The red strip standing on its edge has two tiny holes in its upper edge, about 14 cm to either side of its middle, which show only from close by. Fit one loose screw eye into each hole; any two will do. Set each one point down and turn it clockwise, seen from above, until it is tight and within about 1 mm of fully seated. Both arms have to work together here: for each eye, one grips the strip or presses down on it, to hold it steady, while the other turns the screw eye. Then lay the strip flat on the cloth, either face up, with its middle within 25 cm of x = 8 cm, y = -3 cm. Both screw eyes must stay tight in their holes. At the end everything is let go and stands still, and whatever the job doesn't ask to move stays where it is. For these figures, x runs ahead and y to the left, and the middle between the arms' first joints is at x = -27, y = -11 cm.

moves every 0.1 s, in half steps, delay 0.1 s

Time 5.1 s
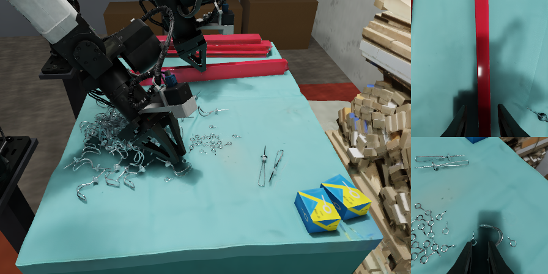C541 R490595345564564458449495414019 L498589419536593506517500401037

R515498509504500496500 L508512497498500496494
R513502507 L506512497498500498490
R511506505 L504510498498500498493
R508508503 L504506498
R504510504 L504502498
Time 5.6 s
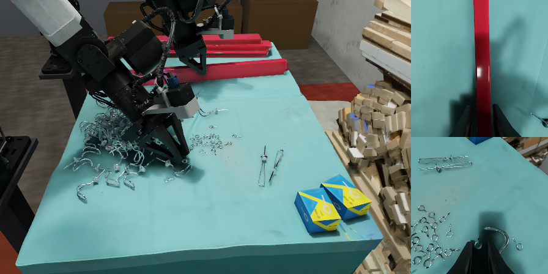C541 R492596345565563459449496414019 L498591419537593505517499401025

R502508502 L504502498
R498506500
R498504500
R496506498
R494506499
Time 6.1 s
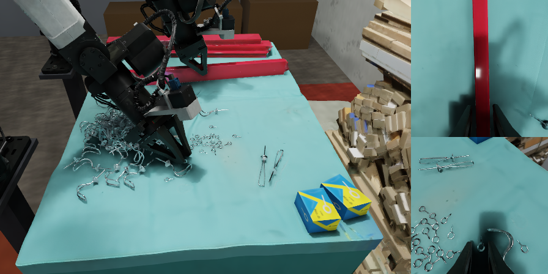C541 R493596346566563459449498414019 L499591419538592505517498401025

R494506497
R494506497
R494506497
R496504498
R496504498
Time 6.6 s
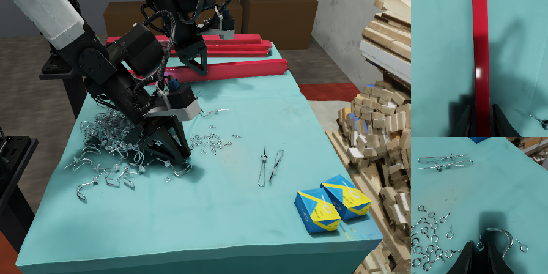C541 R492596346566563459449498414019 L499591419538592505517498401025

R496504498
R496504498
R496504498
R496504498
R498504498
R498504498
R498502500
R498502498
R498504498
R498502498
R498502498
R498502498
R498502500
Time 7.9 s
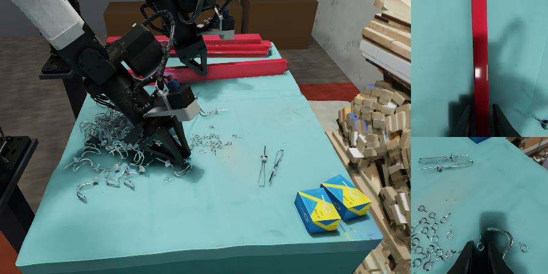C541 R492596346566563459449498414019 L499591418538592505517498401025

R496502500
R498502500
hold
R498502500500500500495 L500500502500500500495
R498502500500500500495 L500500502500500500495
R498502500500500500492 L500498500500500500491
R498502500498500500493 L500498500502500500491
R498502500498500500494 L500498500500500500492
R498502500498500500495 L500498502500500500493
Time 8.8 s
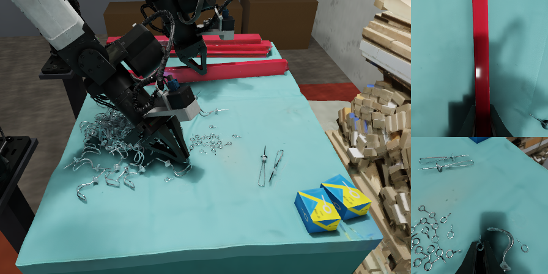C541 R492597346566563459449498414007 L499591418538592505517498401015

R498502500498500500495 L500498502500500500495
R500502500500500500495 L500498500502500500495
R498502498500500500495 L500498498500500500506
R498502498500500500506 L497490506500506500500
R498502498 L493484513502512500500
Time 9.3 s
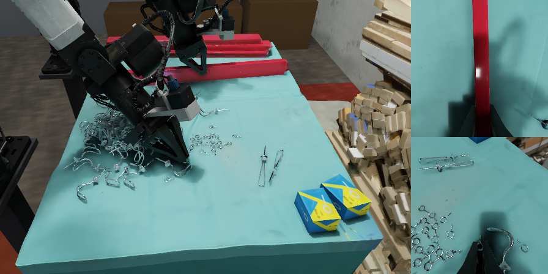C541 R492597346566563459449498414007 L499591418538592505517498401015

L484478520500524500500
L475474530502536500500
L478474526502530500500
L482474524500532498500
L486476517500532498500
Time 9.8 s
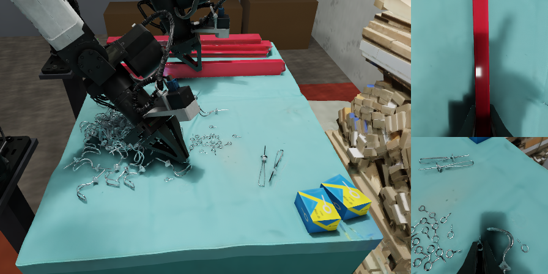C541 R492597346567563459449499414007 L496591423537593502506500400015

L484474518498534496500
L485478513498530496500
L489482509498528496500
L492484505497524494500
L496490500499520494500
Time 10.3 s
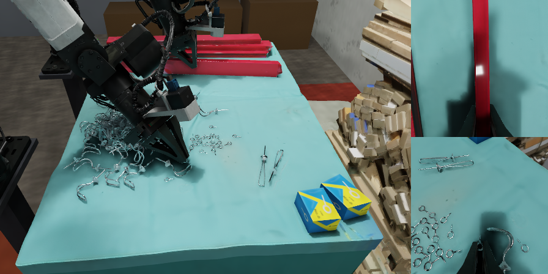C541 R492597346567563459449499414007 L493591427536593496493498400015

L498496498499516494500
L498498498500514496500
L498498498500512498500
L498498498500512498500
L498498498500512498500
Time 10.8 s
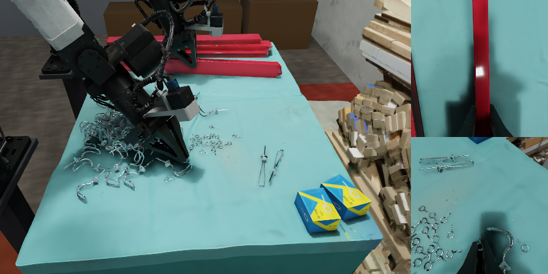C541 R492597346567563459449499414007 L493591427537593495492498400015

L498498498500512498500
L498498498500512498500
L498498498500510498500
L496498498500510498500
L496498498500510500500
R500492500500500504500 L496498498500510500522
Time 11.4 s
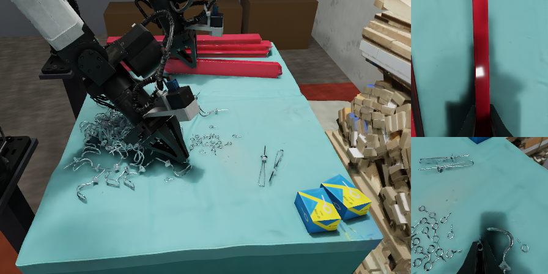C541 R492597346567563459449499414007 L493591427538592495491498400015

R500484500503502506500 L498498498500510500522
R496464504509504511500 L498496500500508498513
R495444511514506517500 L502492502
R491426531524508522500 L504484502
R497410553532512521500 L508474501
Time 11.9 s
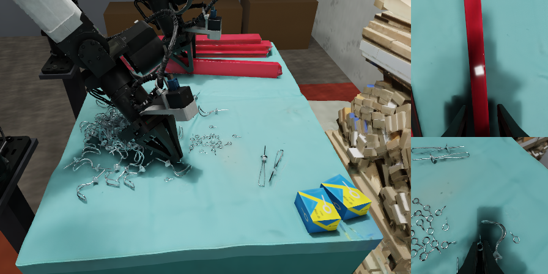C541 R489594346558570460448494415007 L492593427536593493486498401036

R489418571536514523500 L508456499
R475434581536514525500 L508438499
R468452569532512523500 L508432501
R466460569530514523500 L508428503498492496500
R467462575530516525500 L499432508498486498500
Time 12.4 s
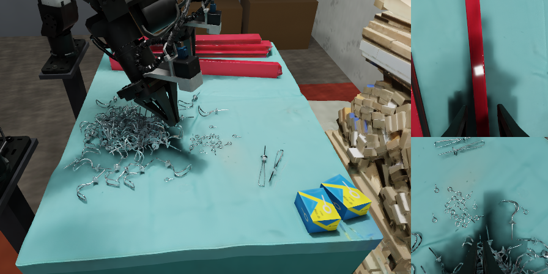C541 R486585358544585470443501418007 L492587427537593493486498401036

R475462577530514521500 L493442511498484502500
R476458583532516521500 L484450520496474504500
R472458585532518523500 L480456526494466505500
R477458580530516521500 L479460528494464505500
R474458583532514523500 L477462530494460505500
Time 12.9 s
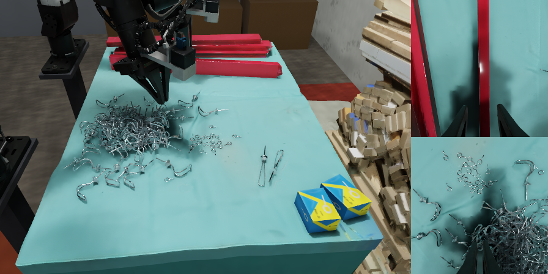C541 R480581373527594481437503422007 L488582429533594494496495400036

R470458585532516525500 L473464533497456506500
R473460581530514523500 L475468532498458504500
R472464587532514525500 L473468537499454506500
R468466589535514527500 L470466541499450506500
R473468581532512523500 L473468539501456506500
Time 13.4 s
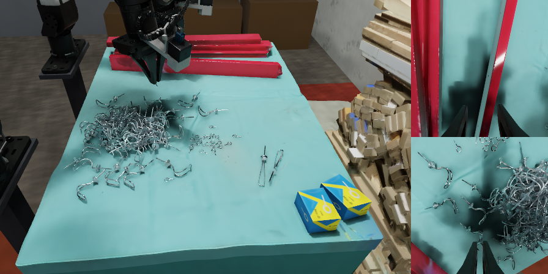C541 R475579386510599494431503428007 L483581433528596496517491402036

R472470587534514525500 L470466541501454506500
R471472593537514527500 L468466543501450506500
R478472582532512523500 L473468539503456506500
R474474589534512525500 L470468541503454506500
R473472597539514527500 L468468541503452508500
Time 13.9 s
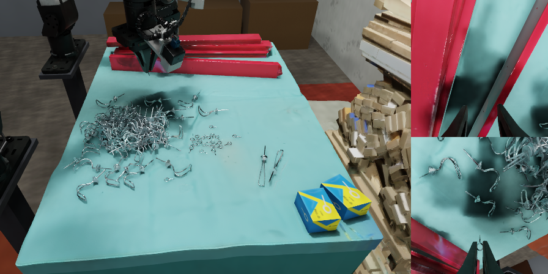C541 R469579398494600508426501433007 L477579438522597499538491408036

R480472588534512521500 L473466539503458506500
R481470598538514523500 L470464541503456506500
R484468610542514522500 L466464541503452506500
R491466601540512516500 L469466537503458506500
R490466609544512520500 L467466537503456506500
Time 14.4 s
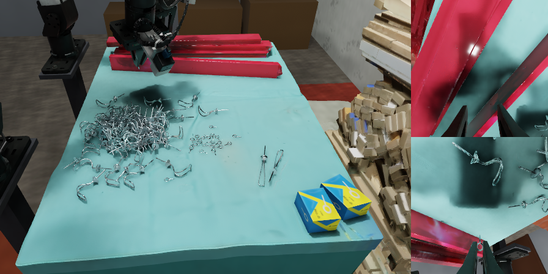C541 R462581409477595521421494439007 L472578443517599501559491420036

R490464611544514520500 L465466537503456508500
R494464605542512518500 L469468535503460508500
R495464601542510516500 L467466535503460508500
R499462593539510512500 L467468531503460508500
R502464586537510511500 L465468531503462508500
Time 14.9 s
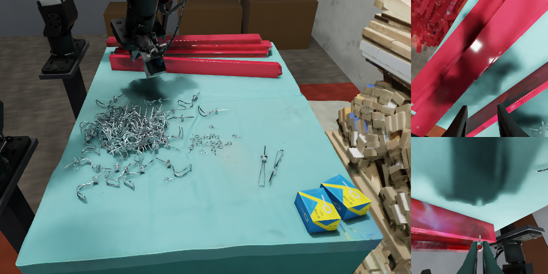C541 R458582421467588535417492444007 L468576449511599502575493434036

R503466572531506507500 L472470525503468506500
R503472558527504506500 L474470523503472506500
R503476550522504504500 L476470520502474504500
R504478544520502504500 L476470518502474504500
R502482540520502504500 L476470518502474504500
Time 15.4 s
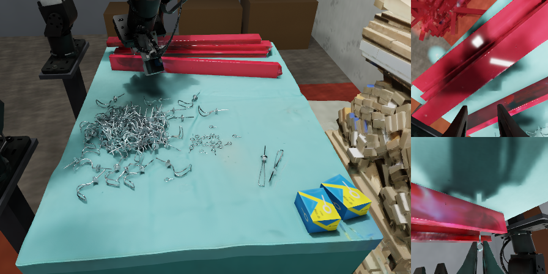C541 R457582427465583543416492447007 L464575452507600503584495445036

R502484538518500504500 L477472516503476506500
R501484534516500502500 L477474516501478506500
R503484532516500500500 L477474514500478504500
R505480530516500499500 L481476510502482504500
R504480526514500499500 L484476505502486504500
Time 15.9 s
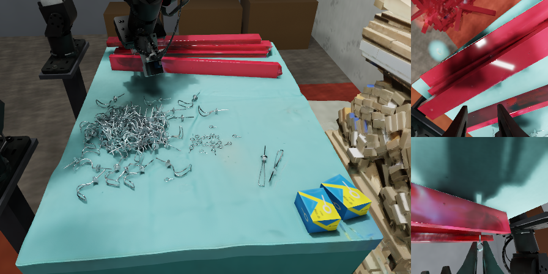C541 R457583428464582545415492447007 L462574454505600503589497454036

R504480526514500499500 L486476503502490502500
R504480524512498499500 L488476503502492502500
R502480524512498501500 L488476503502492502500
R502480522512498501500 L488476503502492502500
R504482520510500499500 L490480505502494502500
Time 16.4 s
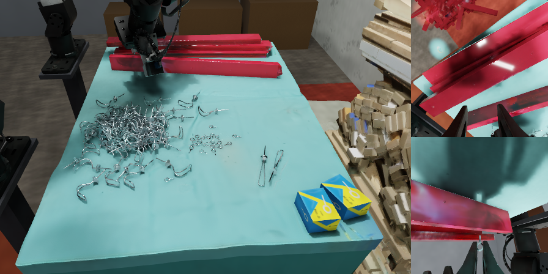C541 R456582429463581547416492447007 L461573454505600503590497456036

R505484516508500497500 L490488505
R507486511 L492496505
R507488507 L496500504
R507490505 L500500504
R504494504 L502500504
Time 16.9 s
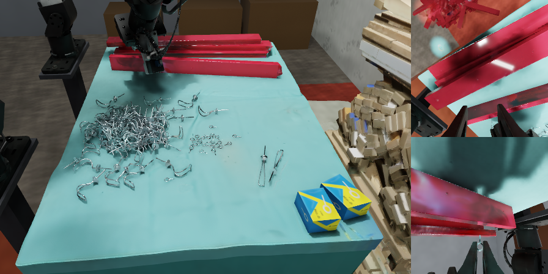C541 R457581431464579549416495447007 L460571454503600502591498458036

R502496500 L502500504
L502500504
L502500504
hold
hold
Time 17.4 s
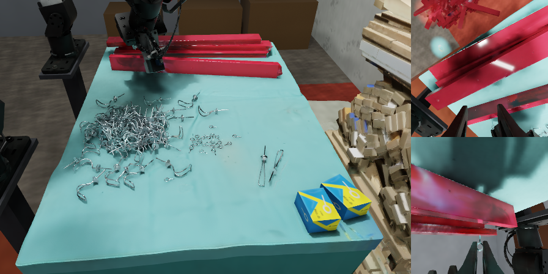C541 R457581431464579549416495447007 L460571455503600503591499458036

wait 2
R504498496
R507500491
R505502491
R503504492
R501508494
R501512494
R501514494
R501518492
R499522490
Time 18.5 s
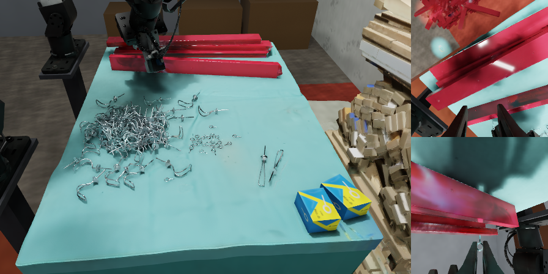C541 R457581432465579550416496447007 L460571455503600504591499458036

R499526488
R499530486
R497534484
R496534482494498505500
R496532482494500505500
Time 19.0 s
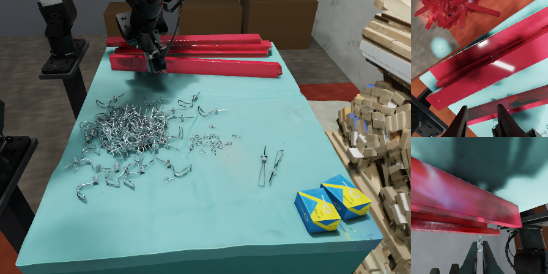C541 R458581432465579551416498447007 L460571455503600504591499458036

R496530482494500505500
R496530482494500505500
R494532482494500505500
R494532482494498505500
R497526484494500505500
R499516492
R499512494
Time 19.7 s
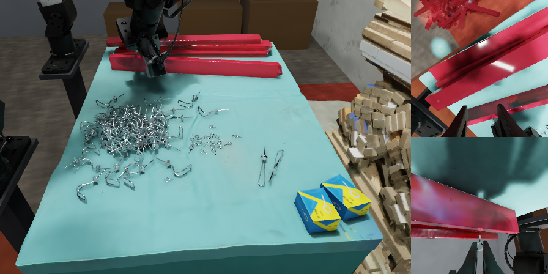C541 R457583431464578550415495447007 L460571455504600504591498458036

R497510494
R498510496
R498510496
R498504498
hold
